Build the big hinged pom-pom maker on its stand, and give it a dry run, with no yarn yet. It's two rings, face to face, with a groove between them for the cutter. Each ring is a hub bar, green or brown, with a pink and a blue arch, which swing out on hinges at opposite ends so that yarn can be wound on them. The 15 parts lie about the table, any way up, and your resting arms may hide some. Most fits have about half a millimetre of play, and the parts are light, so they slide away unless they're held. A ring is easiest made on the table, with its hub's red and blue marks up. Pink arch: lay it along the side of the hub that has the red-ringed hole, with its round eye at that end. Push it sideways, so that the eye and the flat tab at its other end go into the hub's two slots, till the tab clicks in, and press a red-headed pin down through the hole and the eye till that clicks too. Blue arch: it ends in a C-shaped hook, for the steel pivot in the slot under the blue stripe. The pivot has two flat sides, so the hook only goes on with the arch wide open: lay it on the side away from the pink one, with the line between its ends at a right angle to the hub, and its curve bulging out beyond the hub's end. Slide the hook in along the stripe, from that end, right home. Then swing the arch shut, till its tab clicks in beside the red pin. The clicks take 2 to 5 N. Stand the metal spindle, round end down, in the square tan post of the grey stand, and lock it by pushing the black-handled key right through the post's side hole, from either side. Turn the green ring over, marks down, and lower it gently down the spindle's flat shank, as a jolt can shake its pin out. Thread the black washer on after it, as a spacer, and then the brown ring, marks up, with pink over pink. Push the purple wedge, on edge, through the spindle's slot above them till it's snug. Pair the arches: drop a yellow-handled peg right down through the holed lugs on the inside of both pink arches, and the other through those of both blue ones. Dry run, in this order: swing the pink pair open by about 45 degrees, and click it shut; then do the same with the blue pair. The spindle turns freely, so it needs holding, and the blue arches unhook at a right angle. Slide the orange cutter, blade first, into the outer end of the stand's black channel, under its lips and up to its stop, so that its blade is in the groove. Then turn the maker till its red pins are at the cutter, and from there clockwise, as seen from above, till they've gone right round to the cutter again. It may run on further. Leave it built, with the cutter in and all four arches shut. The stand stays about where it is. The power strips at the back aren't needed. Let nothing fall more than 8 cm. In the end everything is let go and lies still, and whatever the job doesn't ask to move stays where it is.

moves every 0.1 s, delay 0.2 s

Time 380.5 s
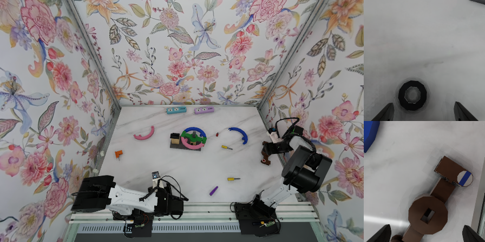C551 R637710368495593536599500515075 L473713317490570571597492521063

R503511498497502500500 L483498505505500510500
R503511498497502500500 L482498505505501510500
R503511498497502500500 L482498505505501510500
R503511498497502500500 L482497505505501510500
R503511498497502500500 L482497505505500510500
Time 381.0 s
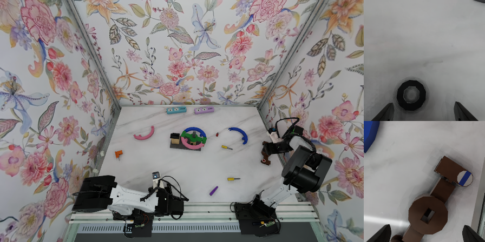C551 R637710368495593536599500515075 L474714317490570571597492521063

R502508498497502500500 L482497505505500510500
R502504499 L482497505505501510500
L482497505505501510500
L482497505505501510500
L482497505505500510500
